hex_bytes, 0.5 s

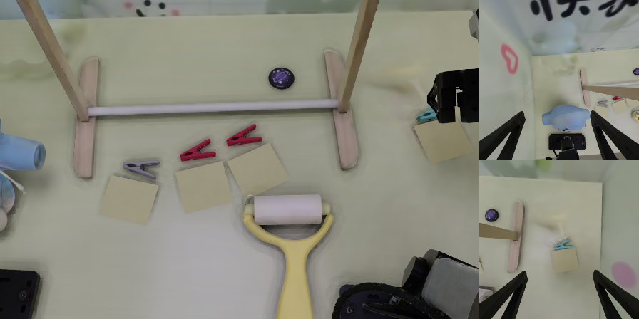R 307 572 365, -7 86 51, 99 2 11, 93. L -420 381 394, 2 87 49, 100 1 -5, 93. Camera 703, -1 90 43, 100 1 0

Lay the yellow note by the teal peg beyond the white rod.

6C584BA1186588275E000800800800800800800000
